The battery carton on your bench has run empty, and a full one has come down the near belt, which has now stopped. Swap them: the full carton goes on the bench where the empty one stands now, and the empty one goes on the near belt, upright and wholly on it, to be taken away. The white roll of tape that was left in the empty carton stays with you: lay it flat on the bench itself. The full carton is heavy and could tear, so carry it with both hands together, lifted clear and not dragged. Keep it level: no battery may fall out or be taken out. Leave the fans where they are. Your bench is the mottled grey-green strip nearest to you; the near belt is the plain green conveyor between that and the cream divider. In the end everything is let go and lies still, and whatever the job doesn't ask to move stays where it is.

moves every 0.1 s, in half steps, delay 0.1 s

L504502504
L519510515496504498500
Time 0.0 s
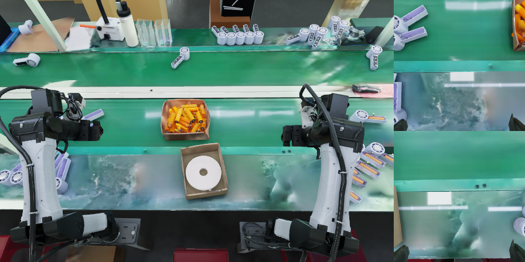C558 R582664340501589546600500499092 L404660347503587550600497499092

L540520534494508496500
L569532550490512495500
L596540563488514495500
L622548563486514495500
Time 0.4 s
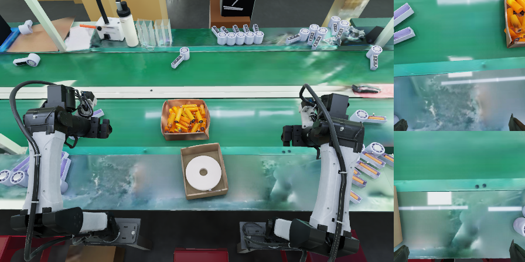C558 R582664340501589546600500499092 L412666352508590544600495491092

L646556562486516495500
L667560551488516497500
L686564534488516501500
L699570511488514503500
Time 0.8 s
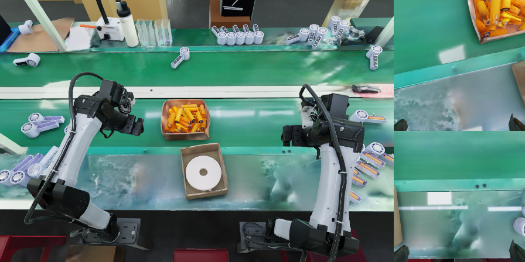C558 R582664340501589546600500499092 L439679360514594530597493476092

L704576489490512505500
L698580465492512506500
L687578445496510506500
L668574432498508506500
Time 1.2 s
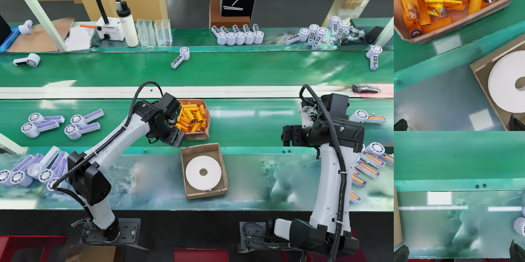C558 R582664340501589546600500499092 L474697354513598517592494462092

L646564428500506506500
L619554435504504504500
L591538451506502502500
L559518473506498500500
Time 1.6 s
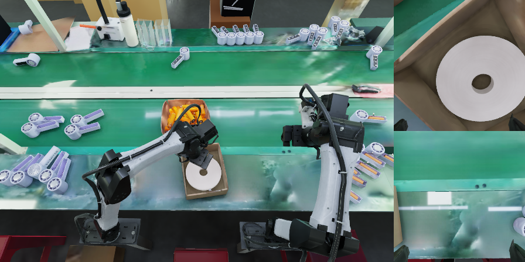C558 R582664340501589546600500499092 L497711339508599513588499453092

L534500496506494498500
L523488511508494496500
L519484515508496494500
L517488511506498496500
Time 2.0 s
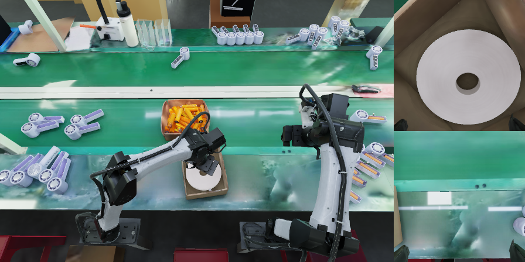C558 R582664340501589546600500499092 L501713336507599513589500454092

L517488511506498496500
L519488511506498496500
L517488511506498496500
L517490509506500496500
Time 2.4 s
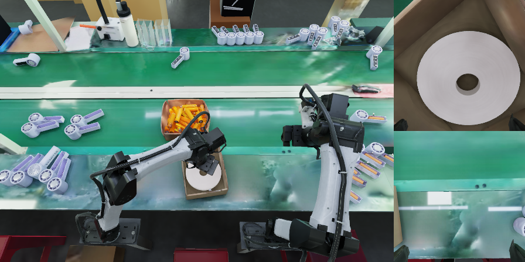C558 R582664340501589546600500499092 L501713336507599513589500454092

L517490509506500496500
L517490509506500496500
L517490509506500496500
L516490507506500496500
L516490507506500496500
L514490507
L512490507
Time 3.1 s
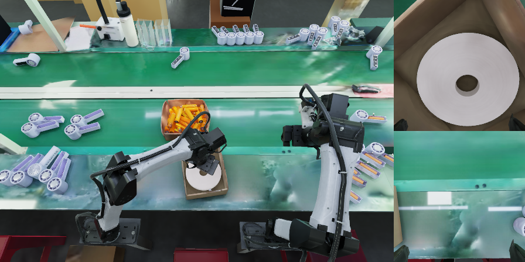C558 R582664340501589546600500499092 L502713337507599514589500454092

L512492507
L512492507
L512492505
L512492505
L512492505
L512492505
L512492505
L510494505
L508496506
L508496506
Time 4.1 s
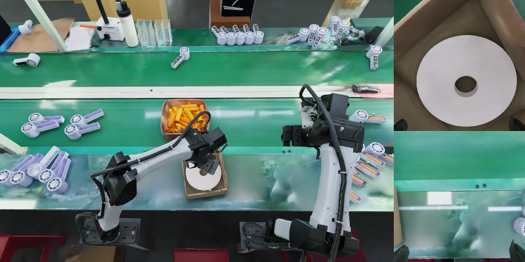C558 R582664340501589546600500499092 L502712337508599515589500454092

L508496504
L506496504
L506496504
L506496504
L506496504
L506496504
L506496504
L506498504
L504498502
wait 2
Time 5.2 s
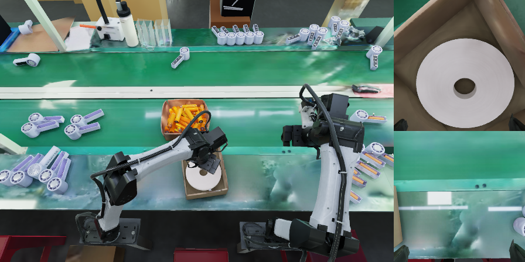C558 R582664340501589546600500499092 L503712337508598516589500454092

L505522490498500502460
L509544481496500504460
L503558480496500506460
L489566483494498508460
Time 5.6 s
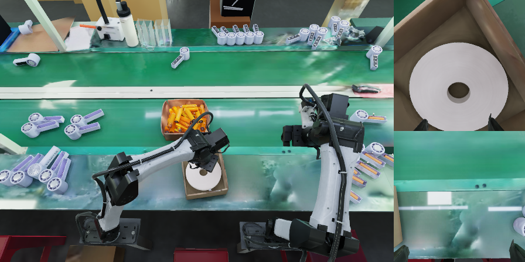C558 R582664340501589546600500499092 L506714337511598517589499454047

L479566487494498508460
L479562491494498508479
L479562491494500508500
L479564491494500508500
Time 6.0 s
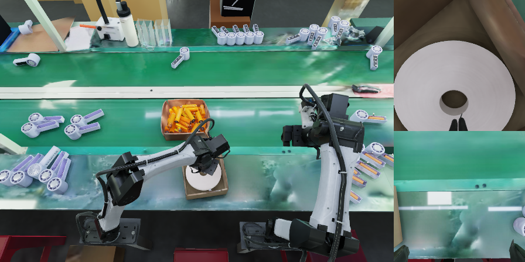C558 R582664340501589546600500499092 L506721336510598517589499454000

L477558489494500508500
L477552489494500508500
L477548489494500508500
L479550489496500506500
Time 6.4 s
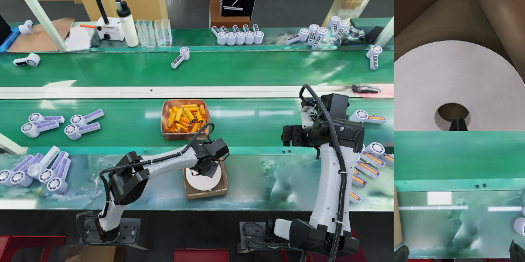C558 R582664340501589546600500499092 L506728336510598517589499454000

L477554489494500508500
L475556489494500508500
L477548489494500508534
L475548487494500508534
